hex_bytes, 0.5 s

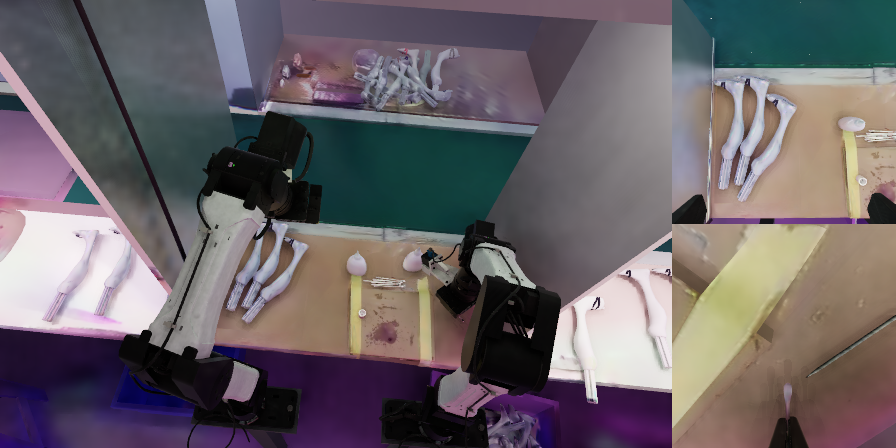R 290 874 381, 1 100 1, 82 -1 58, 3. L -79 598 451, 4 88 48, 100 -1 -8, 95. Camera 902, 2 82 57, 100 -3 0

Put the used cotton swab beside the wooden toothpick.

8027FD7FC7F380B804FFF800800800800800800000
